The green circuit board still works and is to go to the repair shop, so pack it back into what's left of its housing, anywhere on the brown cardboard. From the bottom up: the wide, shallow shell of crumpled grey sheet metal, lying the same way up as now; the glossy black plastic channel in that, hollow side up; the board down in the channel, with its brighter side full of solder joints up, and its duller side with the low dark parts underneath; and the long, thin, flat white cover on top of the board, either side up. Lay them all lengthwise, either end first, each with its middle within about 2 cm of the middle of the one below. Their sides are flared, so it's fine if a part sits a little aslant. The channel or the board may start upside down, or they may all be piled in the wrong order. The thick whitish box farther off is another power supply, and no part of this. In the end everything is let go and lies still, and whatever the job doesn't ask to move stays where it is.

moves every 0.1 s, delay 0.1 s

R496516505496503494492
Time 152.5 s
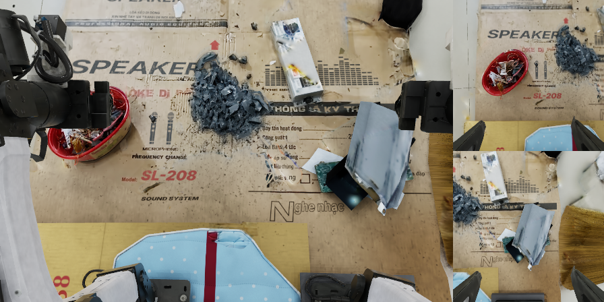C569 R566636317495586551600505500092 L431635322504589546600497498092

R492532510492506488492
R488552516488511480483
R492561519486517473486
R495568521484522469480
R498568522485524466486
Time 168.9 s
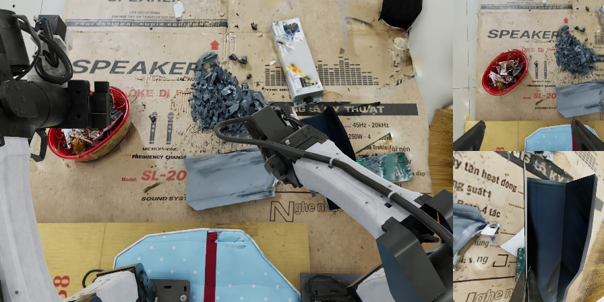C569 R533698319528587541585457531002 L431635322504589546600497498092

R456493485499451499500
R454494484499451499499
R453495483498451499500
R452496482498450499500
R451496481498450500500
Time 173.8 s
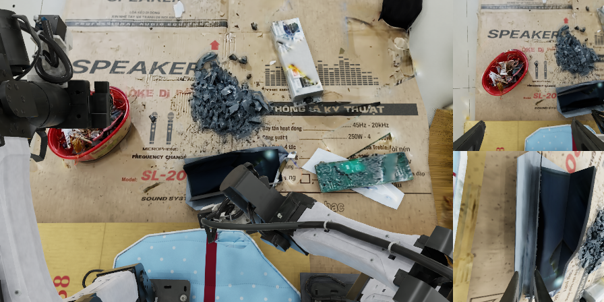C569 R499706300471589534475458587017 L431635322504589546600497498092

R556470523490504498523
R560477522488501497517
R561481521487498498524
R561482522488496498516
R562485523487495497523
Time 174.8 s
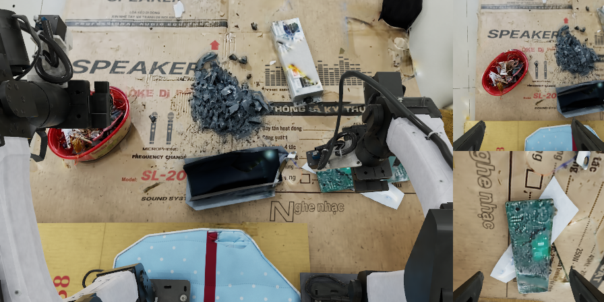C569 R558699313494600495488504599089 L431635322504589546600497498092

R512517507499495498500
R506508500499497499500
R504501497
R503500499
R503499499
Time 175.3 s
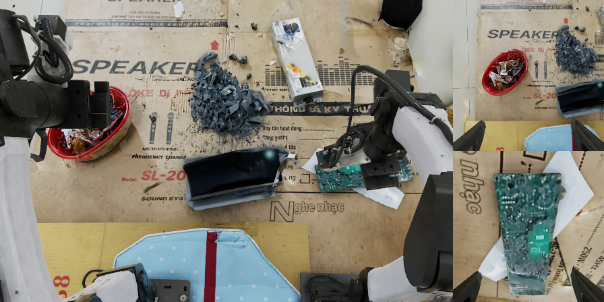C569 R563704316497600493483506598092 L431635322504589546600497498092

R502499499
hold
hold
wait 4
R504508501
R508517502
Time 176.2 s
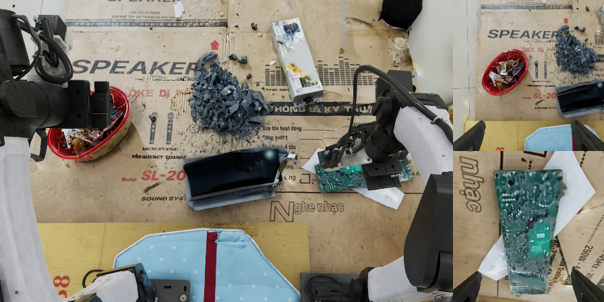C569 R563704316497600493484506598092 L431635322504589546600497498092

R506524501
R501528498498499502500
R499524497497499502500
R498519498
R498511500
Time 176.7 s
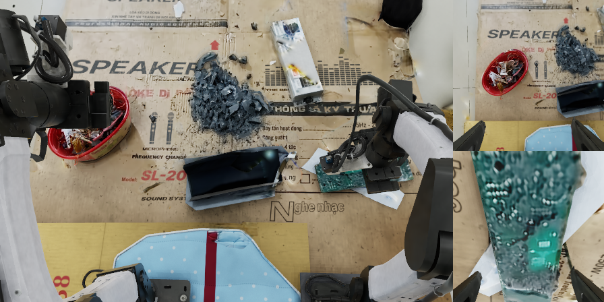C569 R566713316497600494484506599092 L431635322504589546600497498092

R497506500
R497504500
R497504500
R497504500500500501460
R497503501500500501460
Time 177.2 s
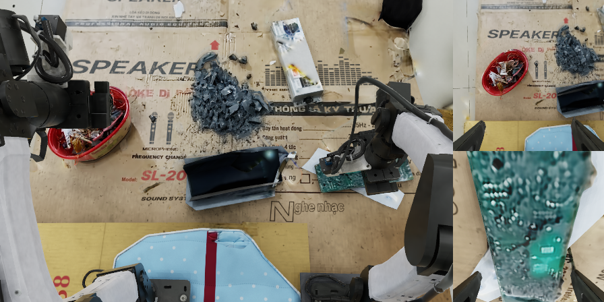C569 R566714316497600493484506598081 L431635322504589546600497498092

R498503500499500501460
R498503500499499501460
R498502500499499501460
R498502500499500501460
R498486506502500501490
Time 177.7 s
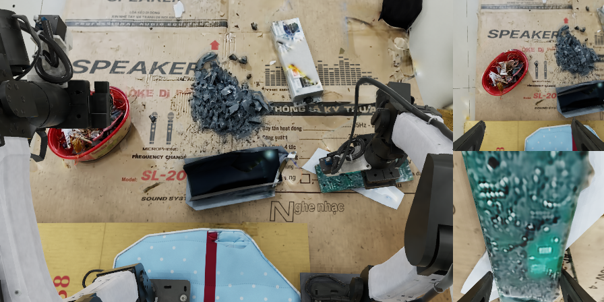C569 R566714316497600494484506598067 L431635322504589546600497498092

R499470512505500500490
R482457508503499500490
R466448505503499500490
R445454507505500499490
R435465512508502499490
R429473511507504500490
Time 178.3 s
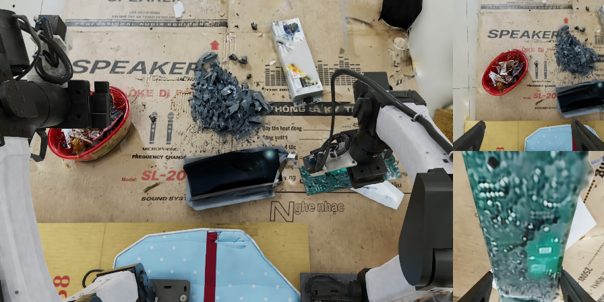C569 R553704314497599488477511597067 L431635322504589546600497498092

R429475507506506500490
R428477508506507500490
R427480507505508501490
R427482506504508500490
R427481505503507501490
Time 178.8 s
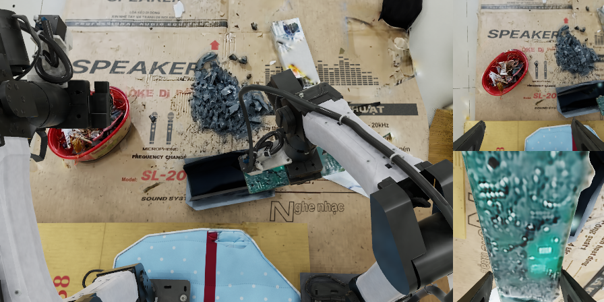C569 R522699314498600491474509596067 L431635322504589546600497498092

R428486506504507501490
R430490506504507501490
R452504504504506501490
R473515504504506501490
R489510505504505501490
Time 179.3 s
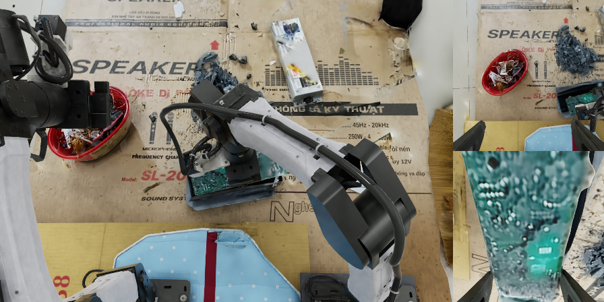C569 R496701313498600491475508596067 L431635322504589546600497498092

R498503503502504500490
R500497501502503500490
R499495502502502500490
R499495502
R499494502
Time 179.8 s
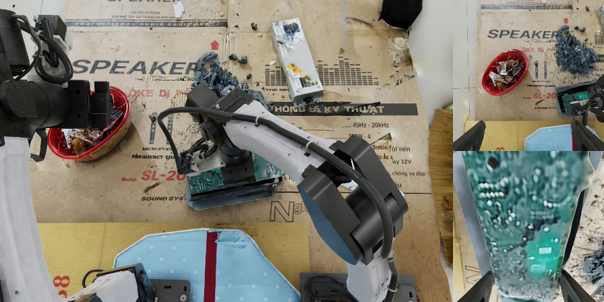C569 R494704314498600492478508597067 L431635322504589546600497498092

R499494502
R499494502
R499495502
R499495502
R499495502
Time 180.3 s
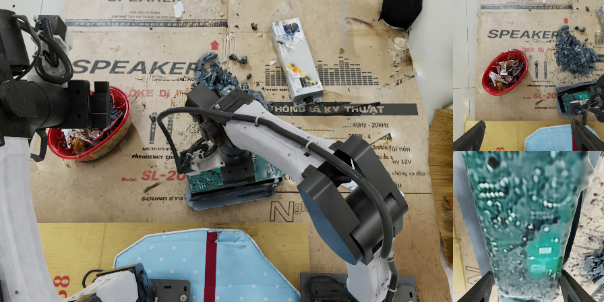C569 R495704314498600492480507598067 L431635322504589546600497498092

R499495502
R498495502
R497504502502499502490
R496512502501498502490
R498517500
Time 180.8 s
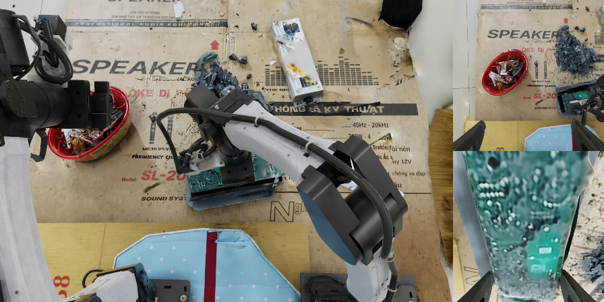C569 R494704315497600494479505598067 L431635322504589546600497498092

R503521495498498499490
R505519493497498498490
R505516493497498498490
R505514493497498498490
R504513494497498498490
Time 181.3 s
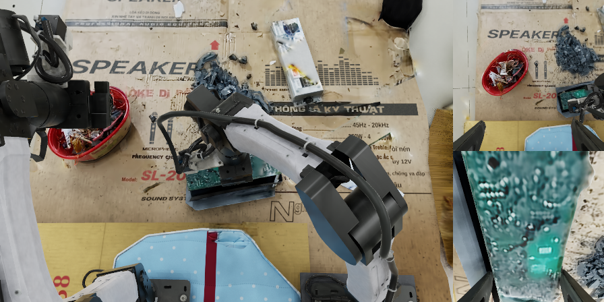C569 R493706316495600496479502598067 L431635322504589546600497498092

R504512494497498498490
R504512494497498498490
R504511495497498498514
R502509496497499498507
R501506498498499499505
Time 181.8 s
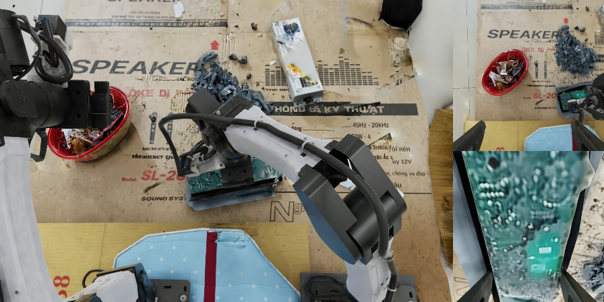C569 R494708315496600495478504597072 L431635322504589546600497498092

R501504498
R500502498
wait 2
R497491503501500502500
R493481507503500503500
R497463503501500502500
R500445500500500500500
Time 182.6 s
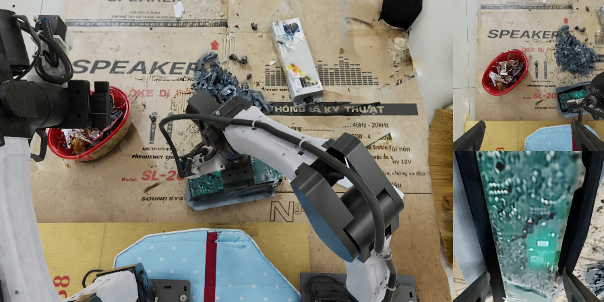C569 R494708314498600493477506597074 L431635322504589546600497498092

R521448503502507502500
R540457508506514505500
R564471506505521504505
R579486503503525501505
R580495500502526500507
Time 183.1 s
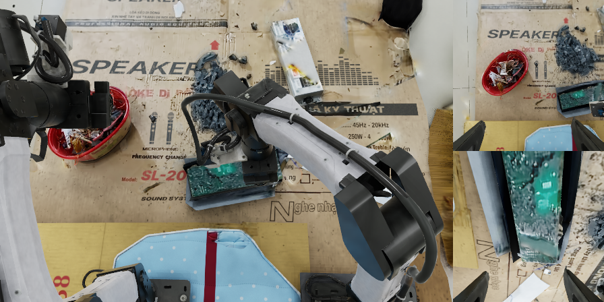C569 R509696313498600491490508599077 L431635322504589546600497498092

R578496501503526500500
R578495502504525500505
R579495502504524500500
R578500501504522499500
R576504501504521499500
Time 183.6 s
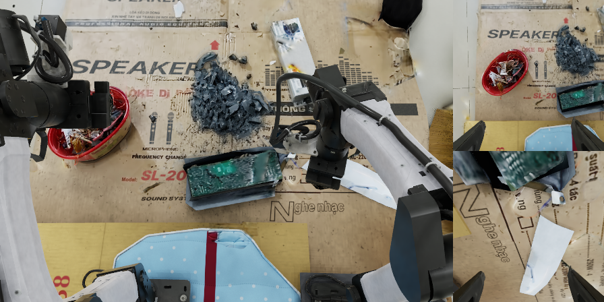C569 R542698313495600491528510595085 L431635322504589546600497498092

R553516500503513498500
R531525500503507498500
R513518498
R508509496
R507500499
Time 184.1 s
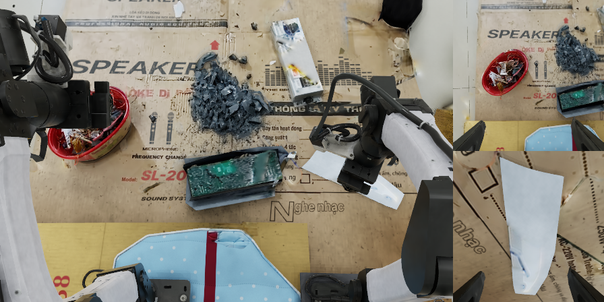C569 R558706313494600495543507590085 L431635322504589546600497498092

R507498501
R505498500
R504498500
R502498500
R501498501
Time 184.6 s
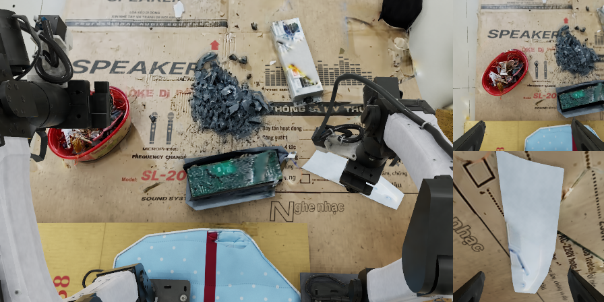C569 R559706313495600494544507590085 L431635322504589546600497498092

R500498501
R500498501
R500498501
hold
hold
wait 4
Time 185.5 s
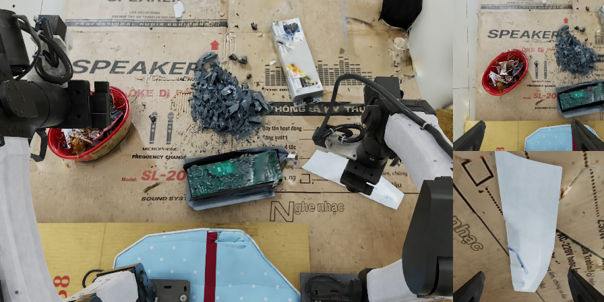C569 R559706313496600495544506590085 L431635322504589546600497498092

hold
R501510501
R502521501
R502526497
R501529493495499501500
R500526492495499501500
R499523493495499501500
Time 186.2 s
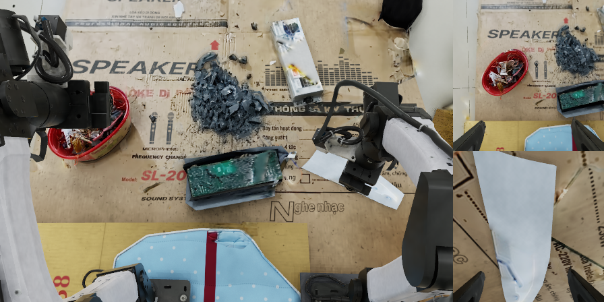C569 R560712315496600499544503590085 L431635322504589546600497498092

R498516493496500501500
R498512494496500501500
R499509494496500501500
R499508495496500501500
R499508495496500501500
